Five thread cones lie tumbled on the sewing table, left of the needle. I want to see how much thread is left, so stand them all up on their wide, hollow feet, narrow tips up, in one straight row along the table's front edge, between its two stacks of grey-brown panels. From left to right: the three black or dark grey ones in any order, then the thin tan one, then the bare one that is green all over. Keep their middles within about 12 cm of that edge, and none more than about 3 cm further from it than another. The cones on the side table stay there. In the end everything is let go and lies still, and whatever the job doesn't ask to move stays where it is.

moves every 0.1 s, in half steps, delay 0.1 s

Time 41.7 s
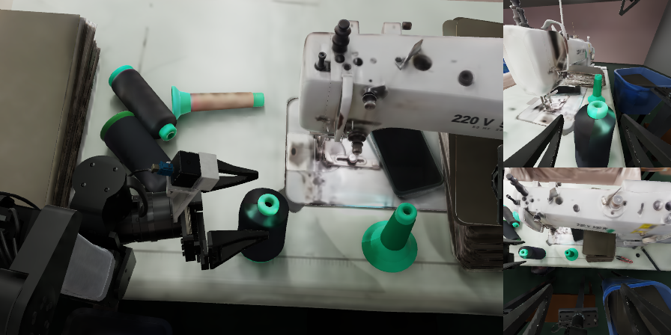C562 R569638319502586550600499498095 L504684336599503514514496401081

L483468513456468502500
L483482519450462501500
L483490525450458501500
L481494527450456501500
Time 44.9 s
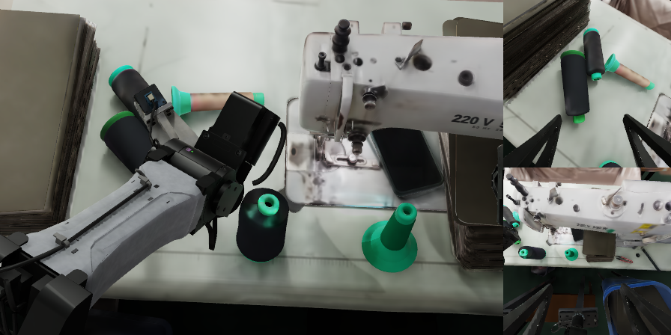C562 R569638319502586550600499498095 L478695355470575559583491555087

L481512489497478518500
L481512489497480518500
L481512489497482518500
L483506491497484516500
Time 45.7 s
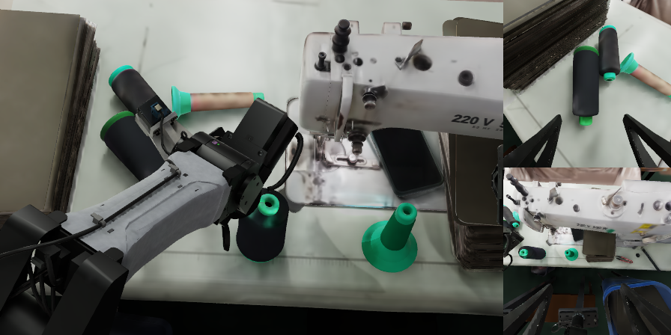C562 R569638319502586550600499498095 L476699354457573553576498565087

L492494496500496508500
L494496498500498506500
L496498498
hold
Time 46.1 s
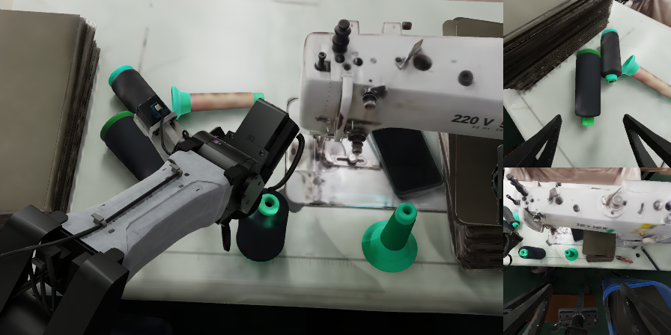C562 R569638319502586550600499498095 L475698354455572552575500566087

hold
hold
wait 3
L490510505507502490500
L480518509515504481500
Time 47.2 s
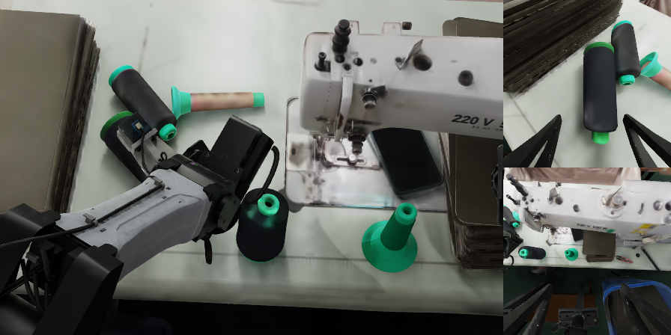C562 R569638319502586550600499498095 L469705354456571554575495566087

L502512532507508488500
L497520524504508492500
L493526516500506494500
L494526508496506496500
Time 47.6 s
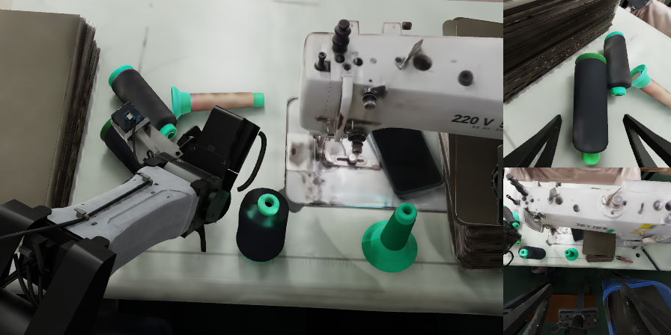C562 R569638319502586550600499498095 L469705359460570559575488565087

L494524508496506496500
L494524508496504496500
L493524510498504496500
L493524510498504496500
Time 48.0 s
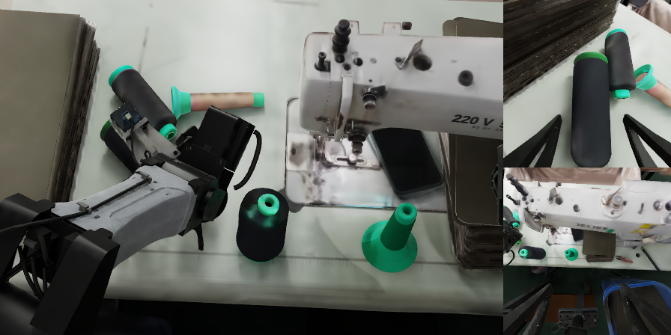C562 R569638319502586550600499498095 L468708361460570559575489565087

L496516508498504494500
L498512504498504494500
L500512502498504494500
L500510502498506496500
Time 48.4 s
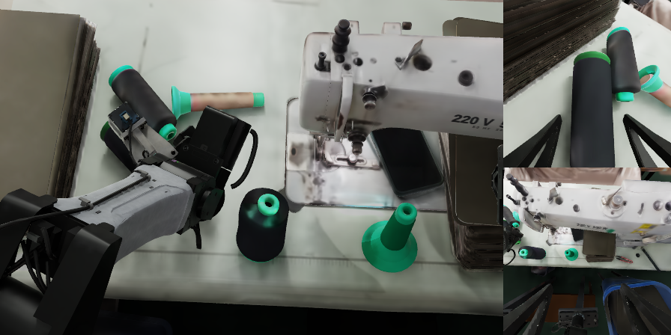C562 R569638319502586550600499498095 L467709362460570559575489565087

L500510502498504496500
L500512500496504496500
L498512498496504496500
L498510498
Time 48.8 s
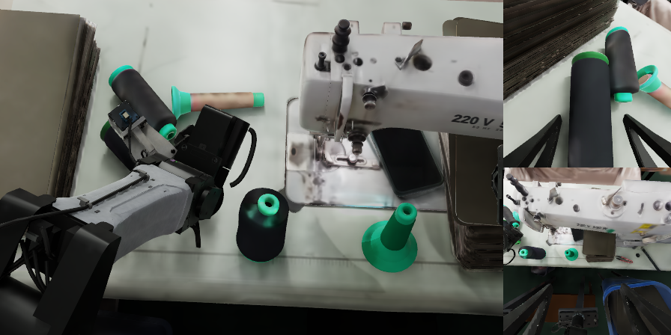C562 R569638319502586550600499498095 L467709362461571559576488564087

L500506498
hold
hold
hold
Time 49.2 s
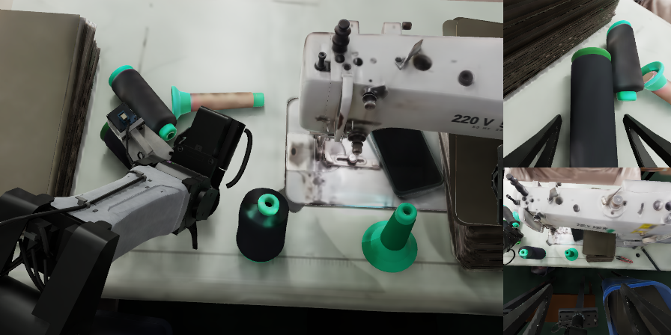C562 R569638319502586550600499498095 L467710362463572559577488563087

hold
L500498500500500500460
L500498500500500500460
L500498500500500500472
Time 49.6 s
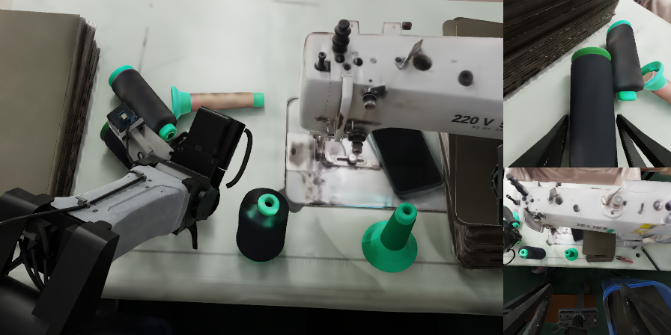C562 R569638319502586550600499498095 L467710362463572559577488563060

L500498500502500500488
L500498500502500500488
L500498500500500500488
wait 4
L500484500
L500468500
L506444496496498492490
L510418493491498484490
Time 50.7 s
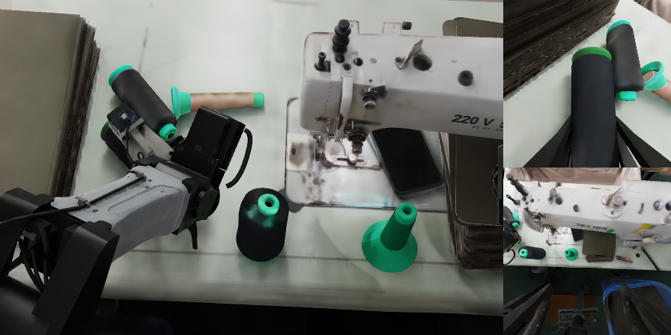C562 R569638319502586550600499498095 L467710362463572558577489563052

L517412487484494471490
L521412483484490461490
L523426475479486455490
L522444461473486453490
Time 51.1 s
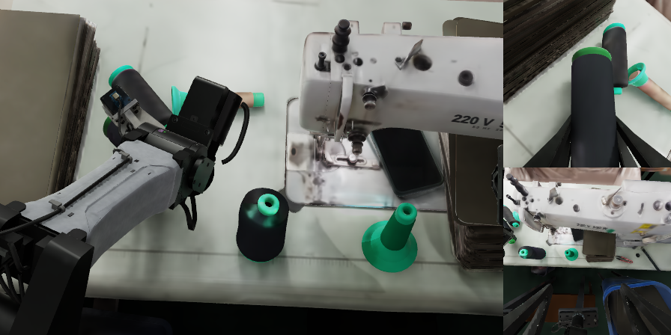C562 R569638319502586550600499498095 L469702360471582550575486565052

L524450455469484454490
L525448453469484452490
L528442456471484452490
L528442456471484452490
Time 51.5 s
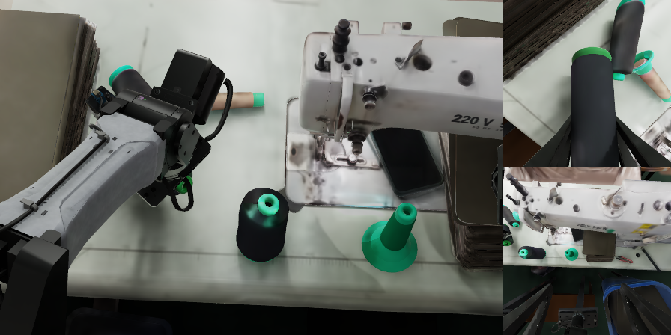C562 R569638319502586550600499498095 L472699354487593533567484572052

L530442458471486452490
L530442460471486452490
L532444460471488450490
L534446460469488450490
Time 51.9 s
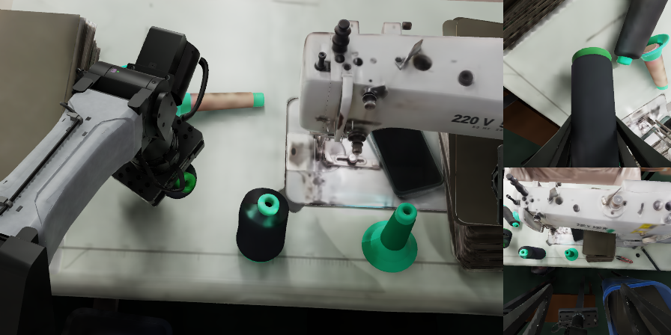C562 R569638319502586550600499498095 L475694349506598518559482579052

L536450458467488450490
L538454458465488450490
L538462456463488452490
L537472454461488452490
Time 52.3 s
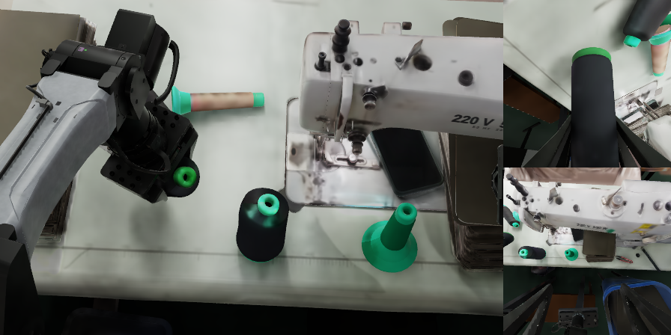C562 R569638319502586550600499498095 L477689346524597507552481583052

L538476456459488452490
L538476456457488450490
L538476462457488450490
L536474464457486450490
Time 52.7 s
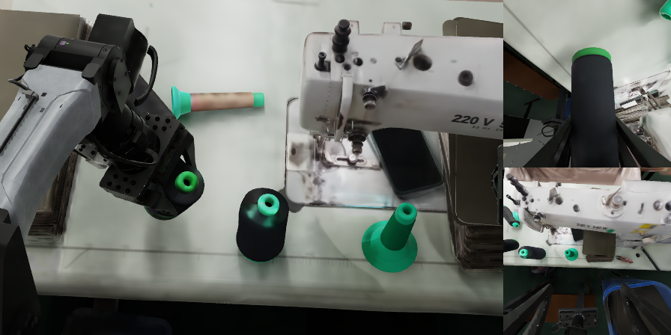C562 R569638319502586550600499498095 L481688340545589490544488589052

L536482468459486450490
L536488470459486450490
L531500474468488460490
L523508477474492471490
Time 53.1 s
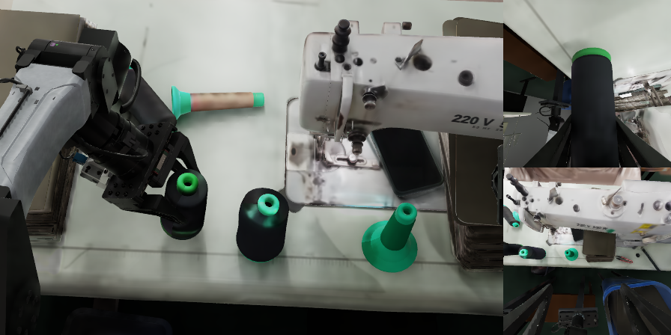C562 R569638319502586550600499498095 L484689337561577480536495593052

L519506481483494479490
L518500491491496482490
L514500493491496484490
L512502493491496486490
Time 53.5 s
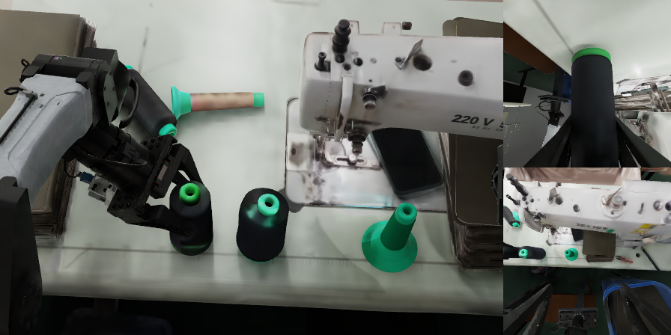C562 R569638319502586550600499498095 L485693335566572477535498594052

L512506493491496486490
L510506491489496489490
L510504491489496491490
L512502491491498490490
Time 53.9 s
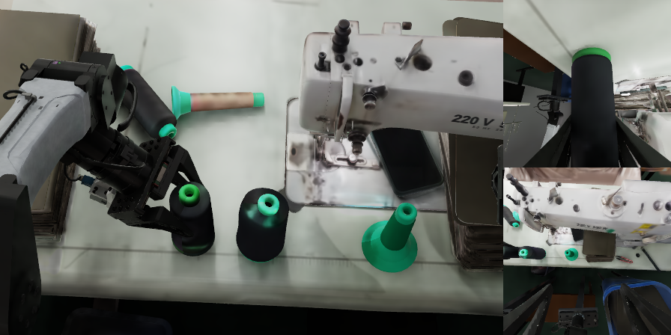C562 R569638319502586550600499498095 L485694335568570477534498594052

L512502491492498492490
L512502491492498492490
L510502491492498492490
L510502491492498492490
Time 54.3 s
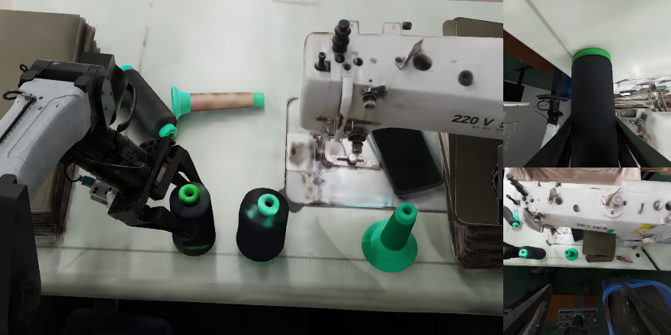C562 R569638319502586550600499498095 L485694335568569478533497594052

L508502492492498494490
L506502492492500496490
L504502492492500498490
L504502494494500498490
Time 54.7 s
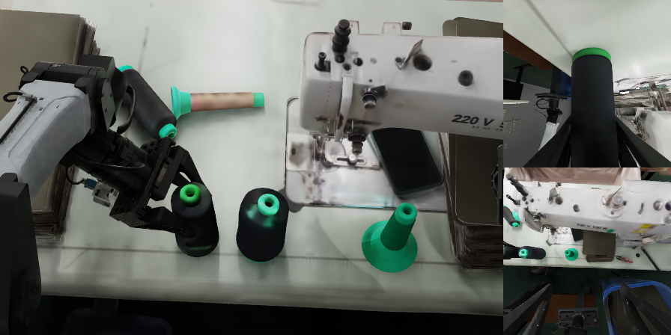C562 R569638319502586550600499498095 L486694335570567477533498595052

L502502494
L500502494
L500502494
L500500498498500500524
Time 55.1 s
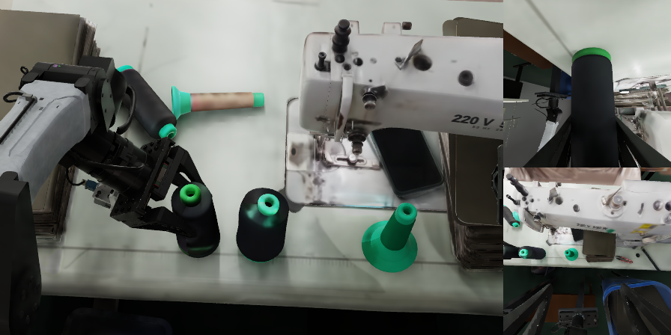C562 R569638319502586550600499498095 L486694335571567477532498595052

L500498500500500500524
L500498502502500500517
L500490504
L494478506
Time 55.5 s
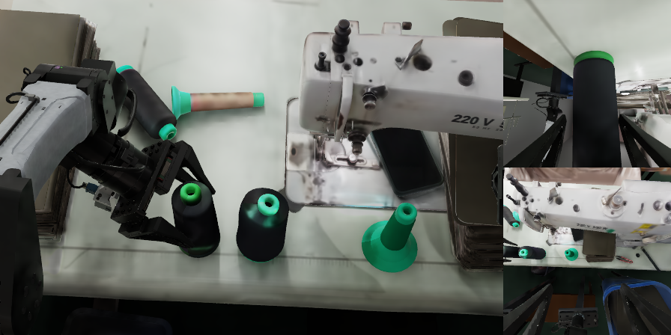C562 R569638319502586550600499498095 L486695335571566476532500595074

L490466509
L481448513512508501500
L475432517522516503500
L471444518532524506500
L469464512537530510500
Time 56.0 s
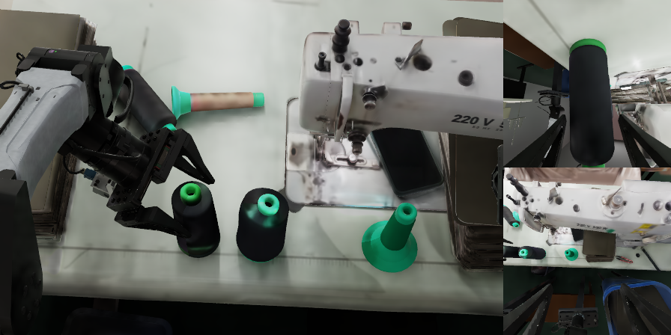C562 R569638319502586550600499498095 L485689336571567476537495593074

L470482508539536512500
L475488511543538514500
L477490517547540513500
L479494519547542513500
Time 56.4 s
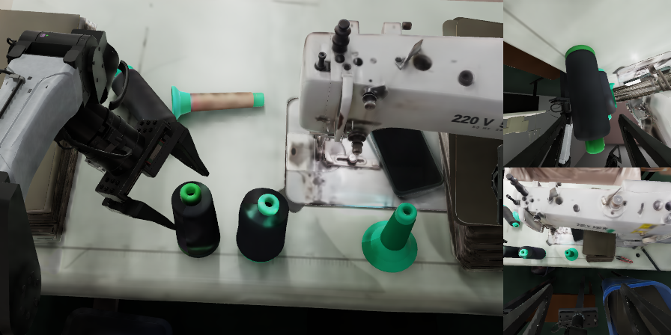C562 R569638319502586550600499498095 L482687337565572476551482584074

L481494523549542513500
L483492525549544513500
L485494527549546513500
L486492535551546513500
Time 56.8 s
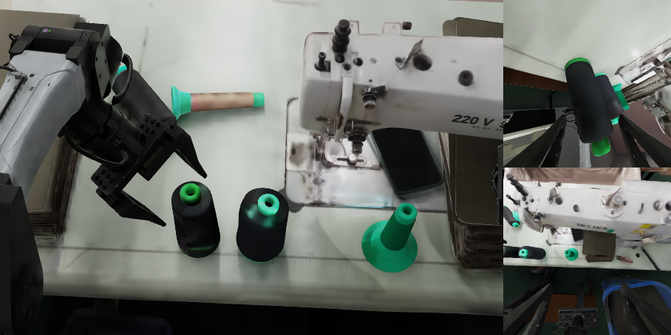C562 R569638319502586550600499498095 L481688339558579477566471569074

L486494539551546511500
L488496543549546511500
L489498547549548511500
L489496549549548513500
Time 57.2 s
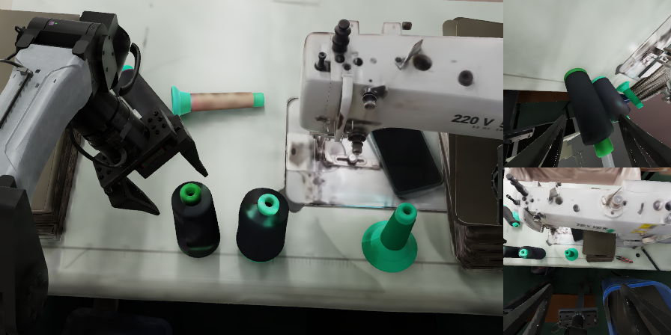C562 R569638319502586550600499498095 L480689341551584480580463547074

L491494551549548513500
L491492555549548511500
L493492560549550511500
L493494562549550509500
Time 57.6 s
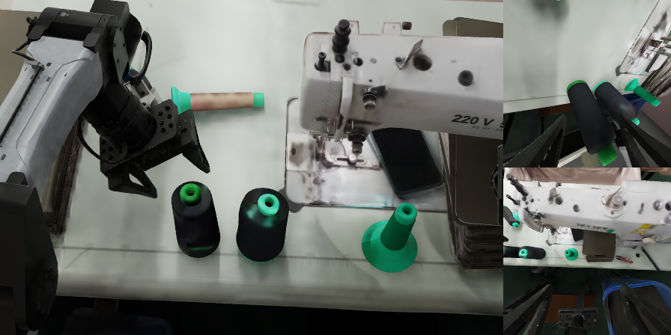C562 R569638319502586550600499498095 L480690346544588484589460522074

L496492566549550509500
L496492566549550509500
L498490570549550509500
L500490570546550507500
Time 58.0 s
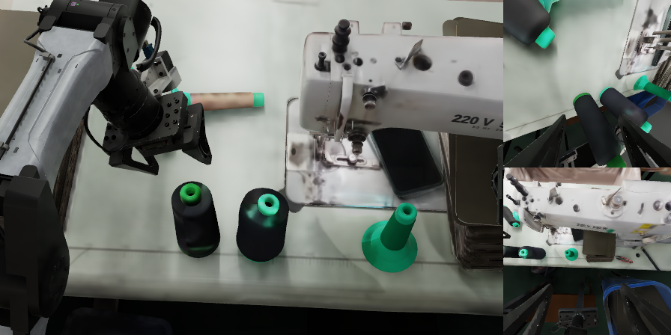C562 R569638319502586550600499498095 L480691353539591489591460494074

L500490572546552507500
L500492570546552507500
L500492566547552509500
L502492564547552509500
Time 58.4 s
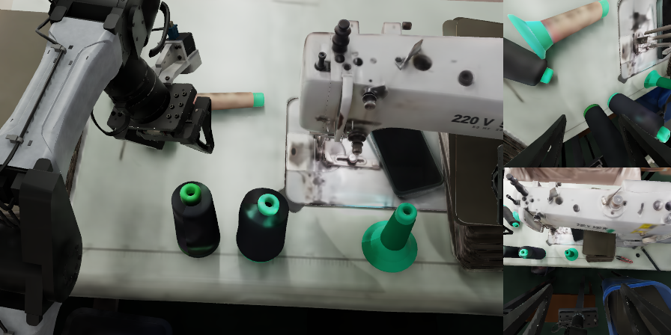C562 R569638319502586550600499498095 L480693360536593494587464467074

L502490566547552509500
L502488566547550509500
L500486564547550509485
L499486562549550511485
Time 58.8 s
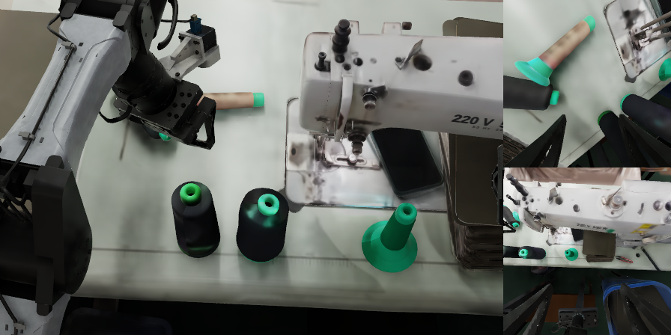C562 R569638319502586550600499498095 L481695366534594499577472442071

L499484562549550511491
L500484564549550511500
L500486564549552511500
L500486566549550513500
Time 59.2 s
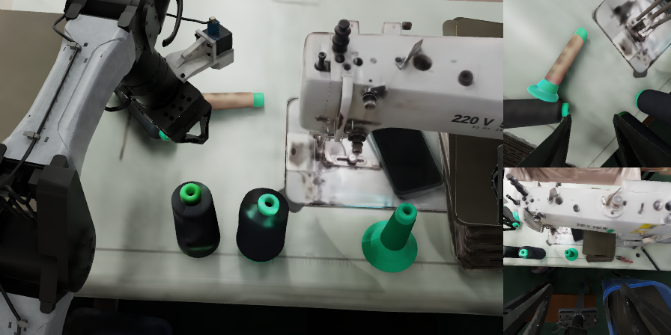C562 R569638319502586550600499498095 L481696369531595504564482425060

L502482566549550513500
L502480568549550513500
L504480566549550511500
L502478566547544511500
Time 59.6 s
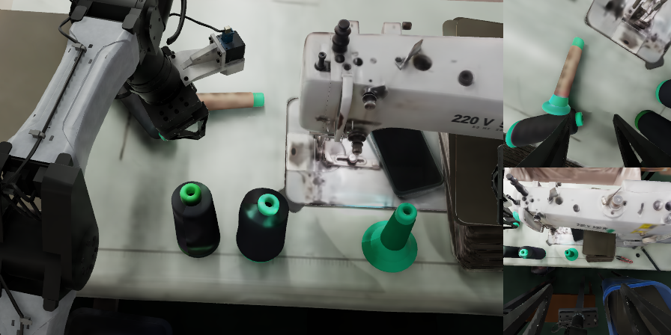C562 R569638319502586550600499498095 L481698374529595511541498409060

L501476560541538510500
L501478556537532508500
L501478554534528506500
L501476554534526506500
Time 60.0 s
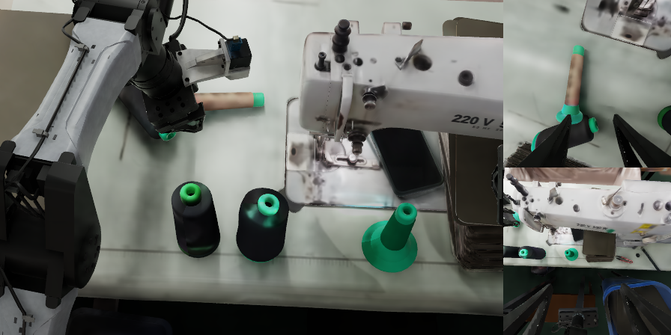C562 R569638319502586550600499498095 L482699379529594516523509403060

L501472554534524504500
L501470550530518504500
L498470544526510503500
L498468540524506501500
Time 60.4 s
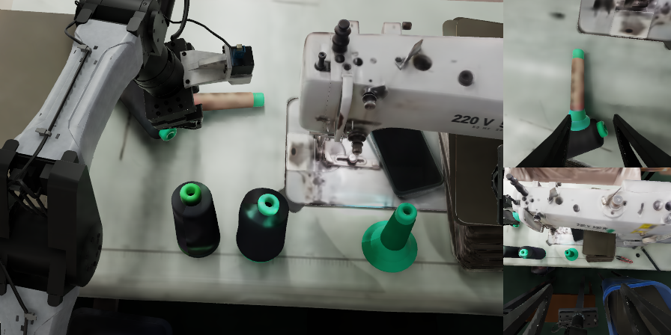C562 R569638319502586550600499498095 L482700381530594519512515402060

L498468538520502501500
L498468534520500501500
L498468532518500501500
L495472526516500501500
